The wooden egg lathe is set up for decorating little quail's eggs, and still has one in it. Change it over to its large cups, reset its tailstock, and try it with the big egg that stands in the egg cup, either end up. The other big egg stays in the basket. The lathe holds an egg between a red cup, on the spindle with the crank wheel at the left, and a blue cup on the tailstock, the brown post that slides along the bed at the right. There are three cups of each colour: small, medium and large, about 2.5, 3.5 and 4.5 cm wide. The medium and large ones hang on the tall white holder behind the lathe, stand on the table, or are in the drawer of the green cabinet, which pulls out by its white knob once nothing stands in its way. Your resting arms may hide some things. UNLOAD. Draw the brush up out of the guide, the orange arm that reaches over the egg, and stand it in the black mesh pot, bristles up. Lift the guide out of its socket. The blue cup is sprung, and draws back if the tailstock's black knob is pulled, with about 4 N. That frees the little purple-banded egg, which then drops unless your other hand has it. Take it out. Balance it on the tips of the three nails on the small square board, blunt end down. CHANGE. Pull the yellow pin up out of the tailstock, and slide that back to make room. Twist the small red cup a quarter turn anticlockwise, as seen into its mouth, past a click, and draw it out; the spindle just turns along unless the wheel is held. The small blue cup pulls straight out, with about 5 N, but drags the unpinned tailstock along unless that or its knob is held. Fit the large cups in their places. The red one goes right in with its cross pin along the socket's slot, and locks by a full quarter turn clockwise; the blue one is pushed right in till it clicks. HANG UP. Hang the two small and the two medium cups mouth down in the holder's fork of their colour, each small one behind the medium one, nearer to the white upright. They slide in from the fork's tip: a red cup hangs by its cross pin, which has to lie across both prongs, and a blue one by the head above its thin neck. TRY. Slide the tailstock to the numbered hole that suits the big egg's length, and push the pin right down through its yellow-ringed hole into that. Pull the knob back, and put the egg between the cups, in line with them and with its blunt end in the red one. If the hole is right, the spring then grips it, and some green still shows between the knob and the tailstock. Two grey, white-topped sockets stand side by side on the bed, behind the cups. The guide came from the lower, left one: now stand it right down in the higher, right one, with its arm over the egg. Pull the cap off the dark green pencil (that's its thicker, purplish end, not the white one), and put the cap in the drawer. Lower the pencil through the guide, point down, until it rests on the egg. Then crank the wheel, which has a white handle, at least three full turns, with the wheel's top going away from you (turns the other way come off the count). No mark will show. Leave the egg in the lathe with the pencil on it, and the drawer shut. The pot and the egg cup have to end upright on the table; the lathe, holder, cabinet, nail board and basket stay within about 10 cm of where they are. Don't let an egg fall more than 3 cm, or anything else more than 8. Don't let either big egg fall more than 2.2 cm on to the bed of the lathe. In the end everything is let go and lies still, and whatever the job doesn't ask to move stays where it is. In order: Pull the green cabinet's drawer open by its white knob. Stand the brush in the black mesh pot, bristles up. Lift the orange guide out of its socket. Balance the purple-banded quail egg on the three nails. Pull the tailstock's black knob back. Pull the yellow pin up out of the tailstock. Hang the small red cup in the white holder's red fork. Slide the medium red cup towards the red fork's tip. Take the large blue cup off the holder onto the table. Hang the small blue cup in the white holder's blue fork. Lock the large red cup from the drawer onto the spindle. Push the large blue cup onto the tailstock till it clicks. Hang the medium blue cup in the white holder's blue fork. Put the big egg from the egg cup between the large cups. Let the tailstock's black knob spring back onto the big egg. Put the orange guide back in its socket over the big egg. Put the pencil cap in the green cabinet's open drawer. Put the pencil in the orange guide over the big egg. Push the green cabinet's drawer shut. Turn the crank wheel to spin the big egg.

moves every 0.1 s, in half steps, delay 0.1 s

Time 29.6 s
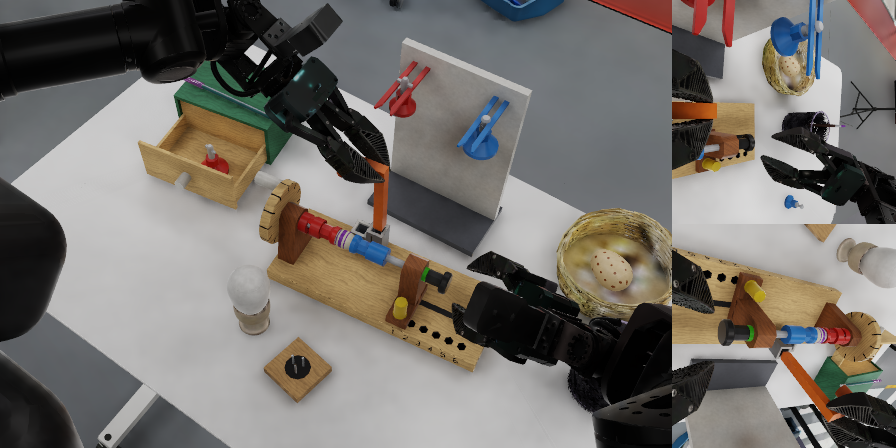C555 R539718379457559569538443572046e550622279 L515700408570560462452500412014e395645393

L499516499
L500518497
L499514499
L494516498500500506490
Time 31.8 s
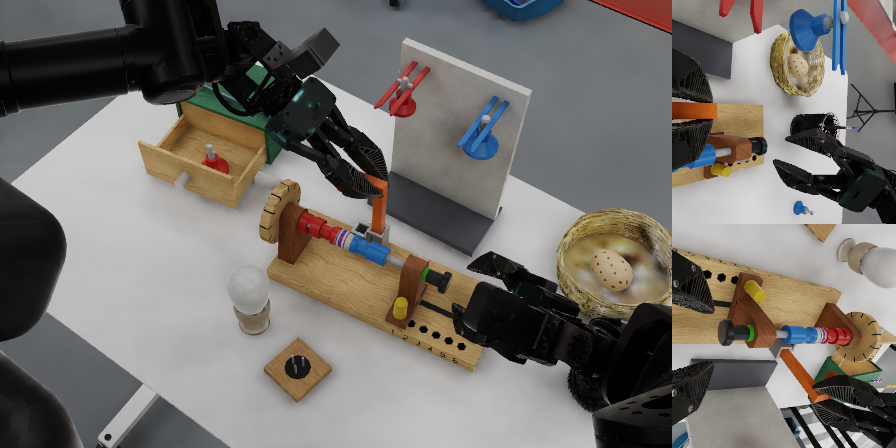C555 R539718379457559569538443572046e550622279 L515708408571560463453502412024e395648391

L499502499500500500506
hold
hold
hold
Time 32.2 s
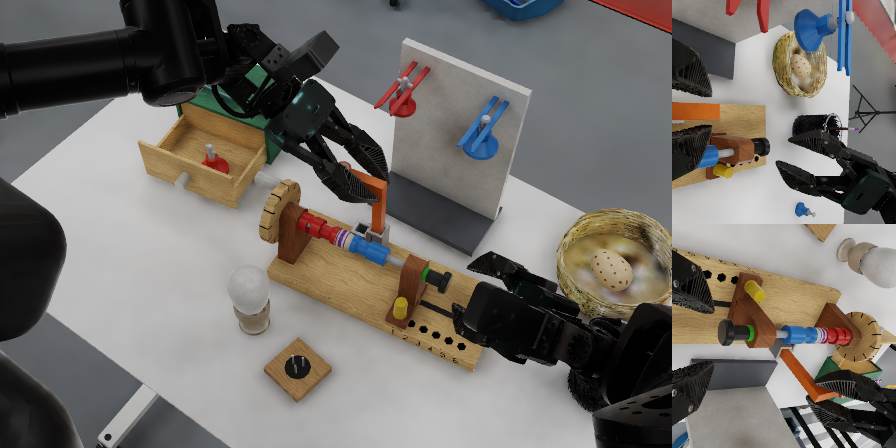C555 R539718379457559569538443572046e550622279 L515708408571560463453502412027e394648391

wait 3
L492492506
L484484510
L471470515503498503500
L467458513506498505500
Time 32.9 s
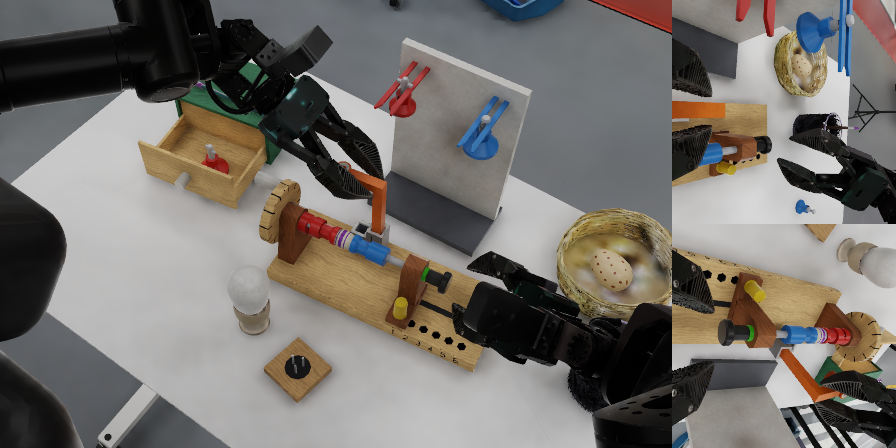C555 R539718379457559569538443572046e550622279 L511706409571561463453501412027e391647392

L470460503515498510515
L478472489521496516515
L487482472525496520511
L489490467528496522500
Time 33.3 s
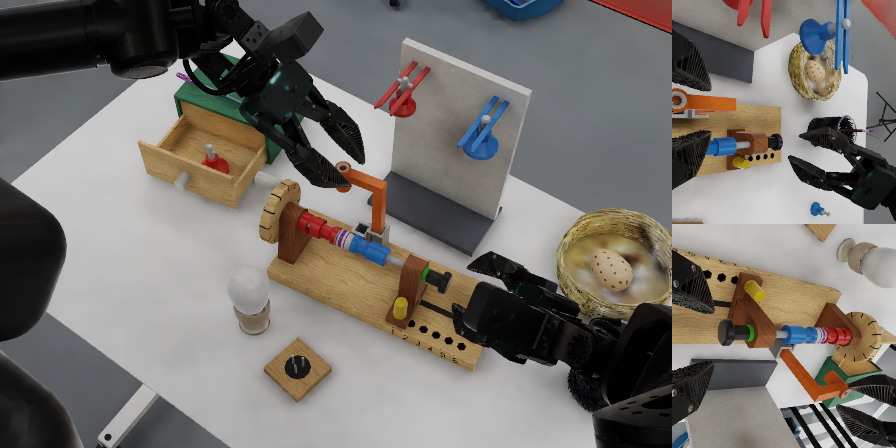C555 R539718379457559569538443572046e550622279 L505701409564572475457507410041e386641395

L491492465530496524500
L491492465530496524500
L496492462528498522500
L495494463527498524500
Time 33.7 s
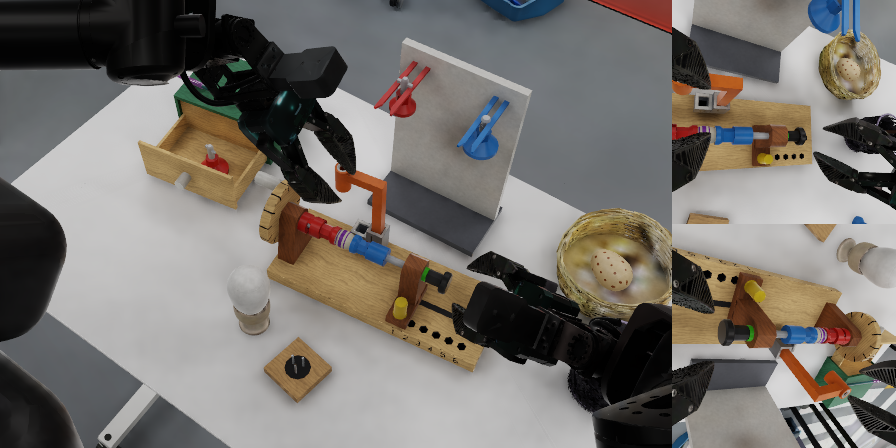C555 R539718379457559569538443572046e550622279 L502701403551586493459517410041e391636396

L495504469528496525500
L498510475530496524500
L499520477528496522500
L499526483527496524500
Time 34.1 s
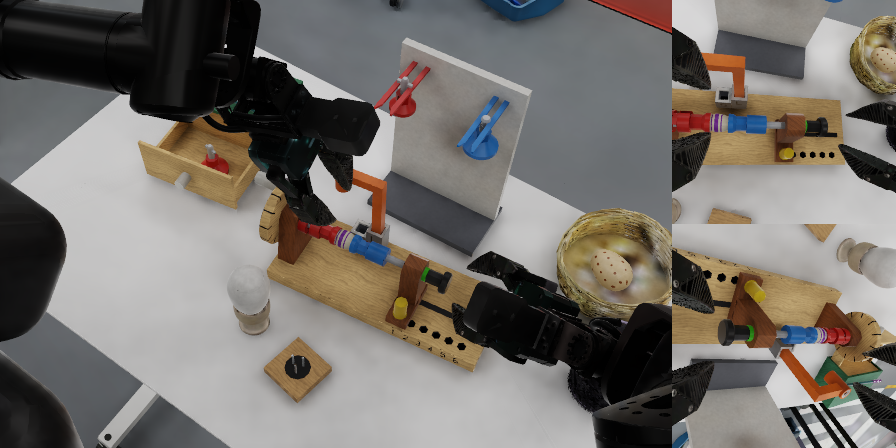C555 R539718379457559569538443572046e550622279 L500704397532593516459529414041e408633394

L499530486527494524500
L499530492525494522500
L499512504518496516500
L502510513512498508500
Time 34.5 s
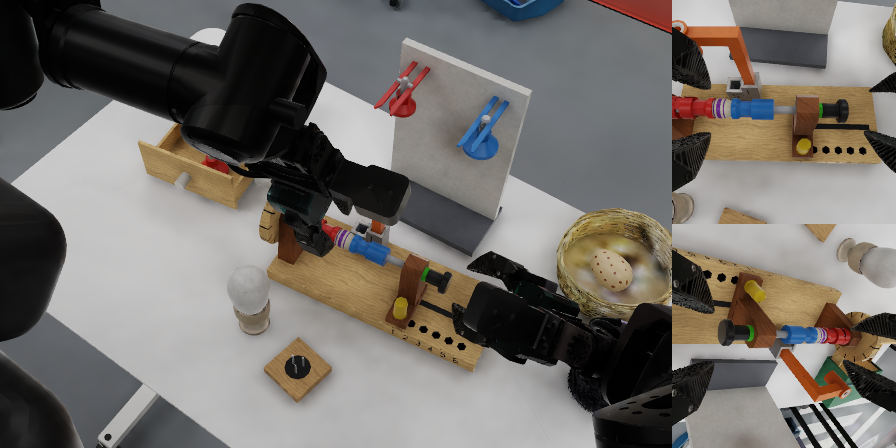C555 R539718379457559569538443572046e550622279 L500709394520594528457534417041e420629390

L499516513509496505500
L500522503506498505500e525484490
L502518504506500505500e522480490
L502508513506498502500
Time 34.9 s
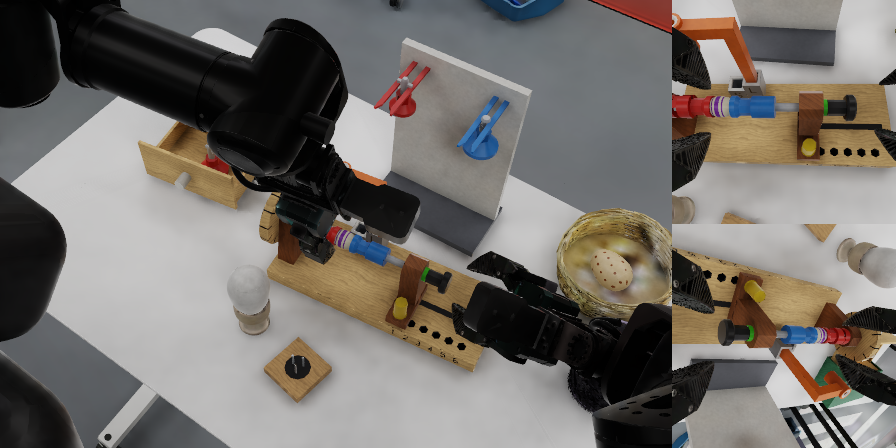C555 R539718379457559569538443572046e550622279 L500713396517593532457536417041e424626388

L503508505
L503512505e508482497
L504514504e511474496
L501506514
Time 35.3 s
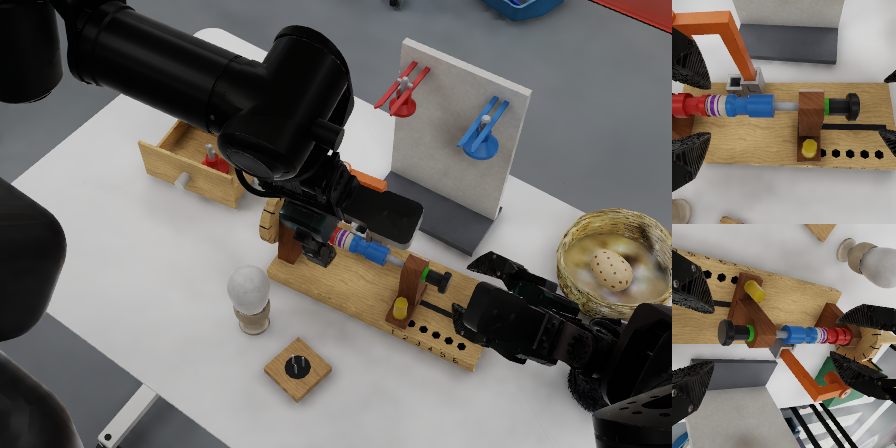C555 R539718379457559569538443572046e550622279 L500716396517593532457536417041e426624388

L502500510
L503498503
L504498501
L503498503
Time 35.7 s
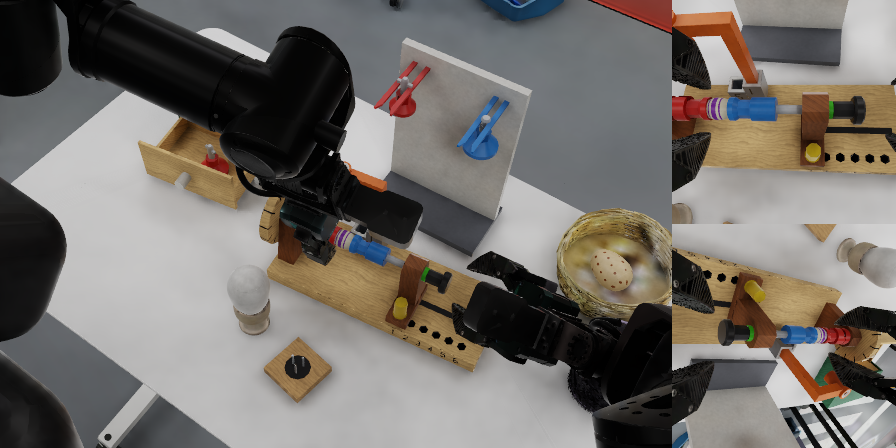C555 R539718379457559569538443572046e550622279 L501716397516593533457537417041e426623387

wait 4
L503510503
L505518507
R499502501 L503530508
R495506503 L502536510e512496492
R489512509 L501532508e512494492
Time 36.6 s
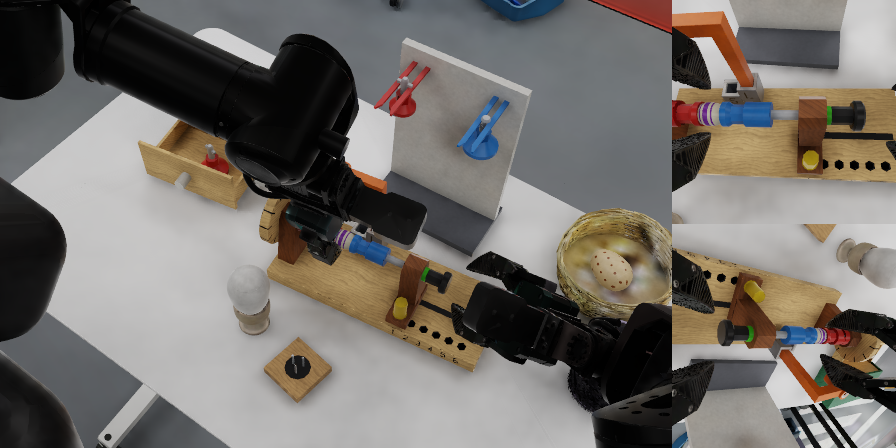C555 R538718379457559569538443573046e549623279 L502721398517593533457537417041e427623387

R485516514 L499518513
R484516512 L501512508
R491510508 L500508500
R495506509 L497506497
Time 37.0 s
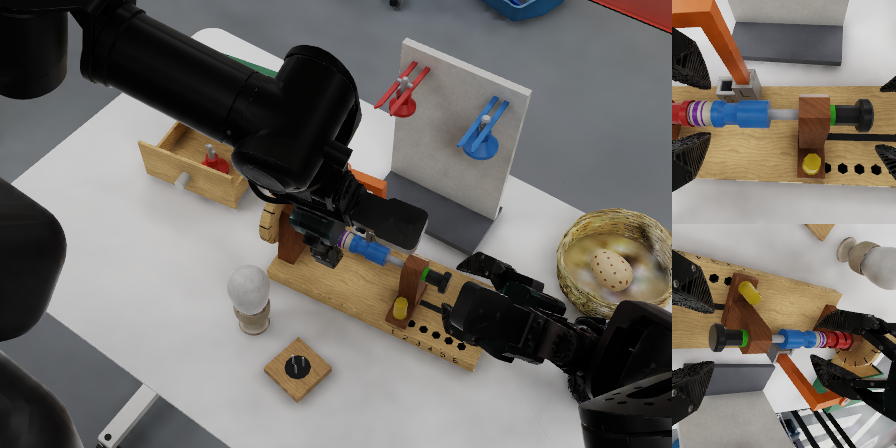C555 R535721381457559569538443573046e549624281 L503723400517593534458538418041e428623386

R496506510 L497506497
R494508510 L499506499
R495508509 L499504499
R498504509 L499502499501500501477e505490497
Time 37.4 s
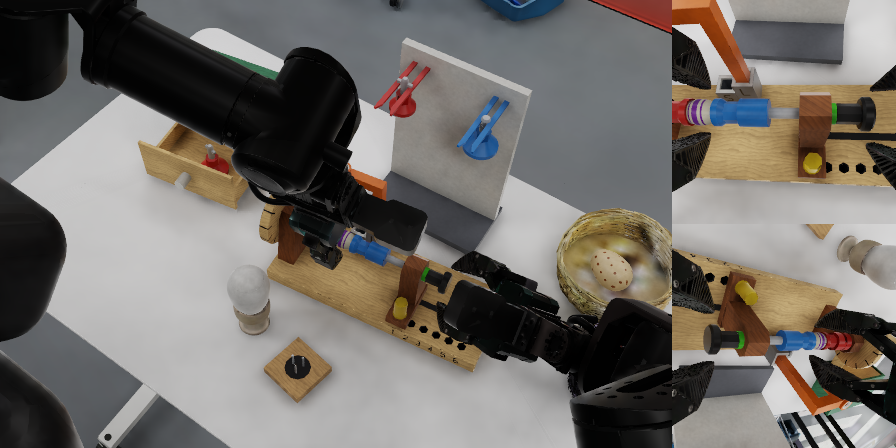C555 R534723382457559569538443573046e548626283 L503723400517593534457537418041e429623386

R498502509 L499502499501500501477e505490497
R500502506501500501475 L500498503500500500481
R500500503501500501475 L499500501500500500493
R501500501500500500480 L500500500500500500494
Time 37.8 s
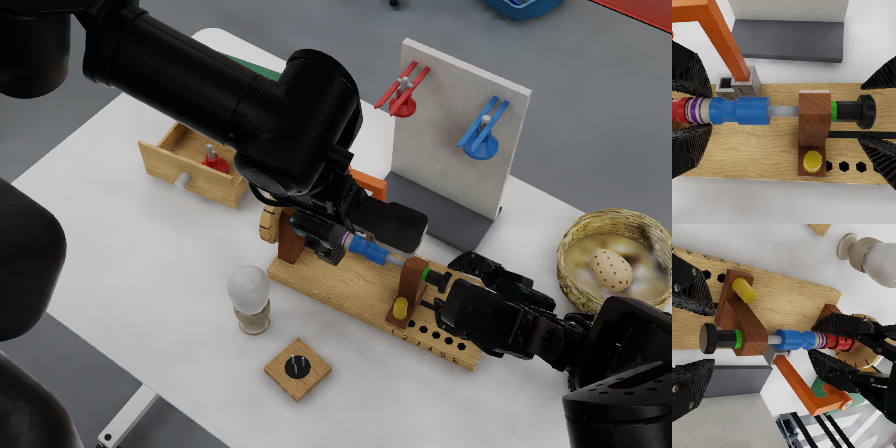C555 R534723383457558569538442572029e548627284 L503724400516593534457537418024e429622386

R500500500500500500492 L500500500500500500494
R500500500500500500492 L500500500500500500494
R500500500500500500492 L500500500500500500504
hold
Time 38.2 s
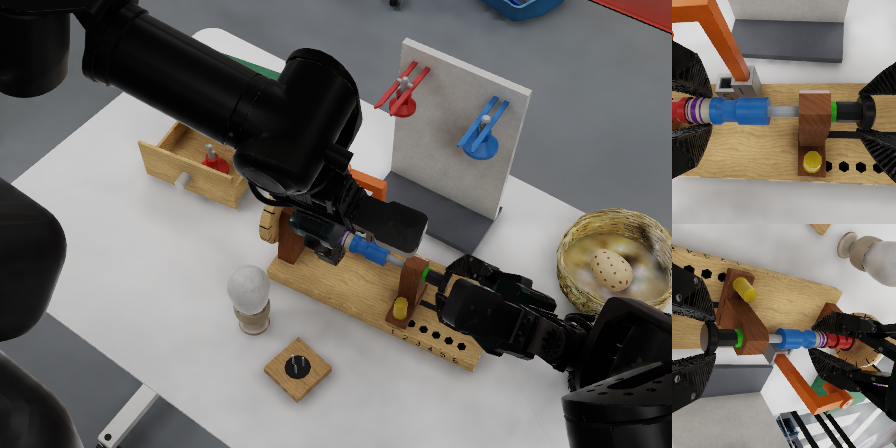C555 R534723383457558569538442572030e548627283 L503724400516593534457537418024e429622386

R501498499
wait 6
R508498494
R514498491
R522498487
R526498486
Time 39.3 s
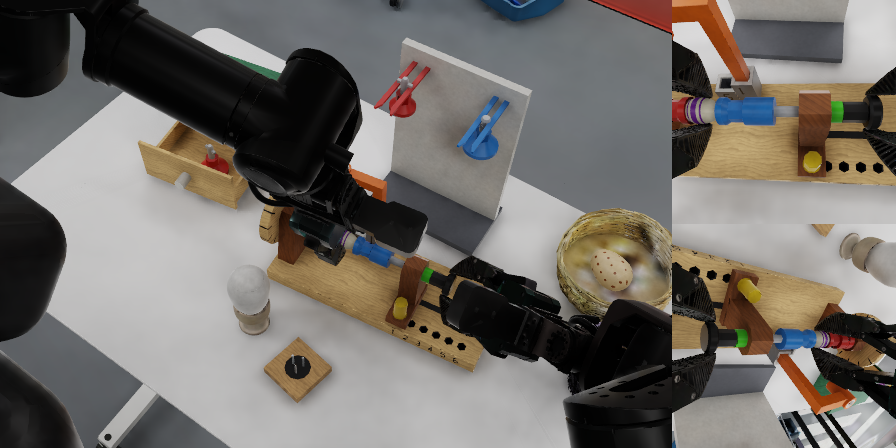C555 R536723382457558569538442572030e548627283 L503724400516593534457537418024e429622385

R518498489 L505498497
R508498494 L511496494
L506484487
L500470484
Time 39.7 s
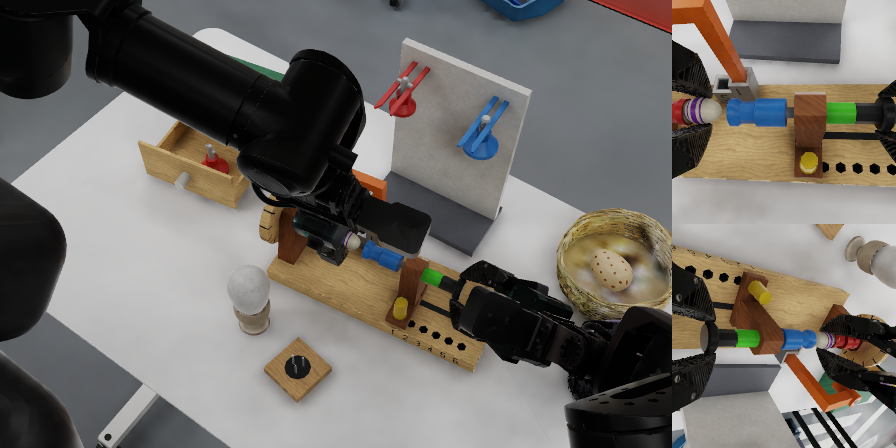C555 R539723381457558569538442572030e548628282 L503722399516593534457537418024e430621385

L499456483
L496450483
L498452485
L498460487e499462501
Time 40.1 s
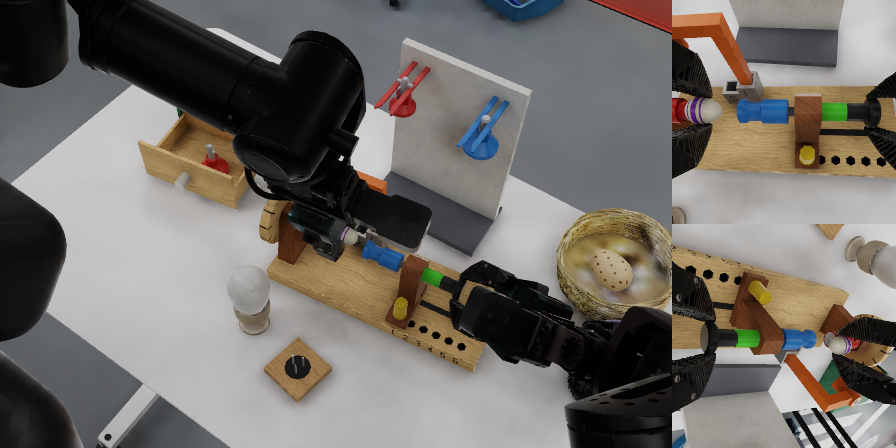C555 R539723381457558569538442572030e548628282 L502714396516593534457537418024e429617386

L498472493e501464499
R497498500 L500484503
R496498502 L501496499
R488498505 L501502496
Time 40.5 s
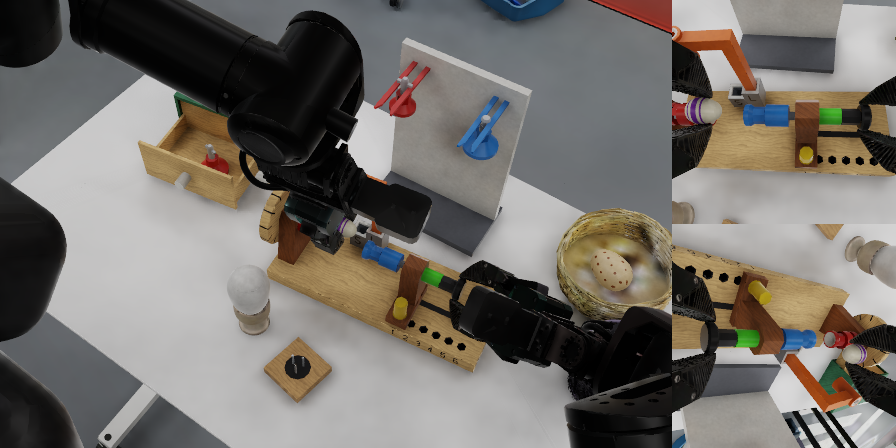C555 R538723381457558569538443572030e548628282 L502711396516593534458537418024e429613386

R485498508 L501500496
R482498508 L501500496e507482495
R485498508 L501500496e507480495
R486498507 L502498504
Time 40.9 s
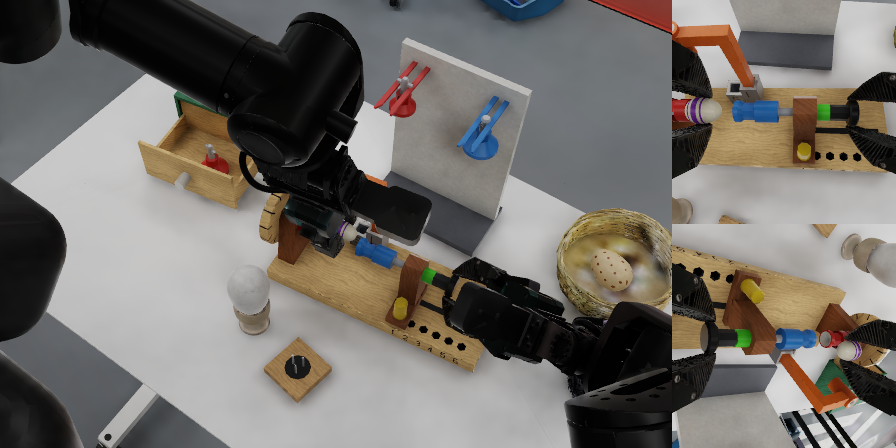C555 R535723383457558569538443572030e548627283 L502711395516593534457538418024e430612386

R486498507
R486498507 L500502497
R490498505
R496498502
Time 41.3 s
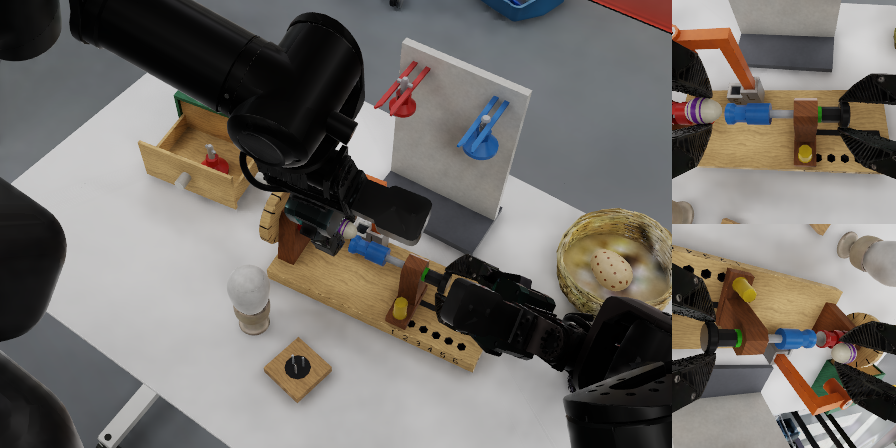C555 R534723383457558569538443572030e548626283 L502711395516593534457537418024e430611385

hold
hold
hold
hold
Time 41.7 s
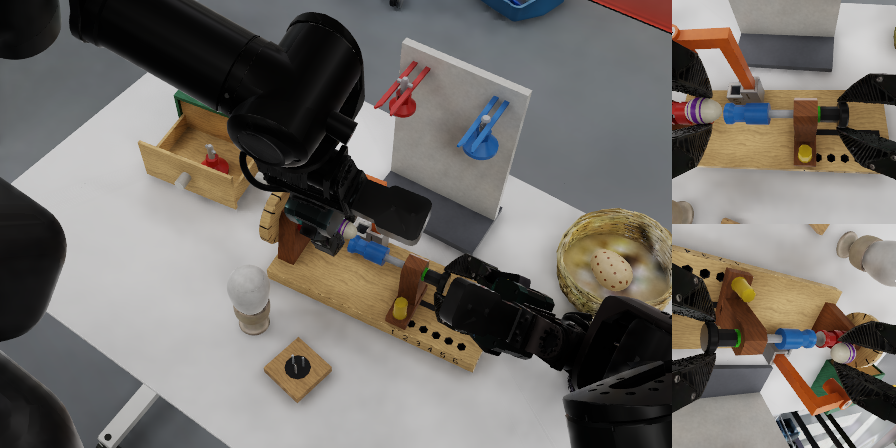C555 R534723383457558569538443572030e548626283 L502711395516593534457537418024e429611386

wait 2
R497498500500500500515 L498502493498498496500
R497498500500500500515 L495504488498498490500
R501498499500500500512 L487508475494494479500
R505496497500500500505 L482512466491492471500
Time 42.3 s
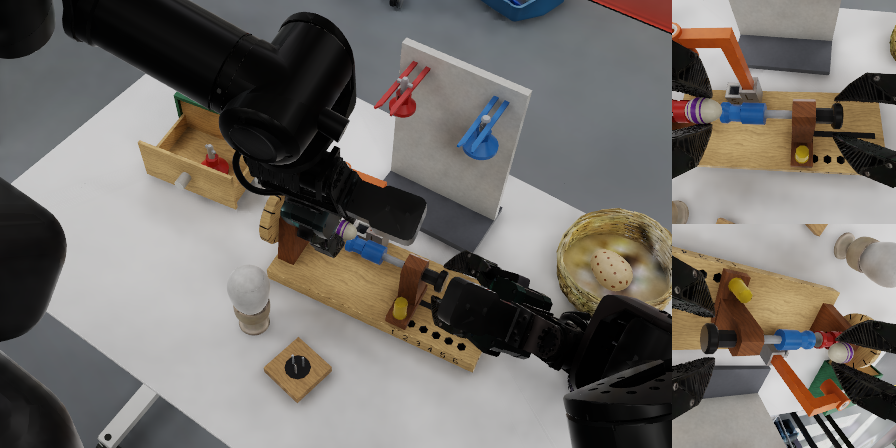C555 R533723383457558569538443573042e548626283 L502711393523591534462541417024e424614389

R515484484 L478516459488490468500
R519472472 L476516455489490467500
R523462465499506501487 L474516453489490467500
R519456463496510502487 L473516452488492465500
